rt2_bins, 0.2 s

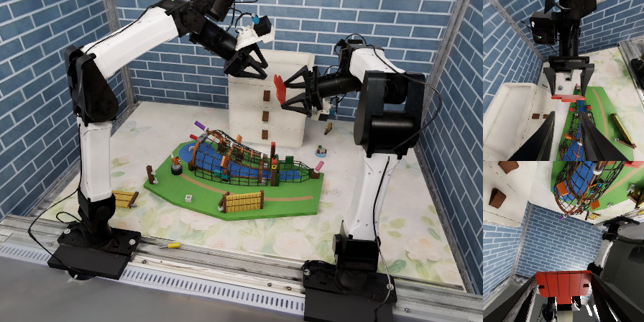R 351 -114 296, 7 93 -36, -95 -5 -31, 75. L 324 -47 371, 25 -78 -57, -94 -6 -33, 36. Camera -467 -153 704, 77 15 -62, 20 -98 0

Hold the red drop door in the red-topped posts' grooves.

0 128 128 128 128 128 128 161 129 123 123 128 128 128 153
